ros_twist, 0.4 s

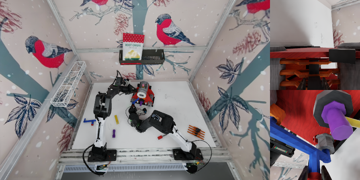R 385 82 69, 100 4 -8, -7 -25 -97, 18. L 519 60 124, 20 -87 -45, -14 -48 87, 22. Camera -124 54 897, 64 1 -77, -1 -100 -2

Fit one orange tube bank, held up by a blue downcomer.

right_twist: {linear: {x: -0.015, y: 0.008, z: -0.007}, angular: {x: -0.02, y: 0.02, z: 0.03}}
right_gripper: {position: 0.044}
left_twist: {linear: {x: -0.001, y: -0.004, z: 0.001}, angular: {x: 0.00, y: 0.00, z: 0.00}}
left_gripper: {position: 0.006}
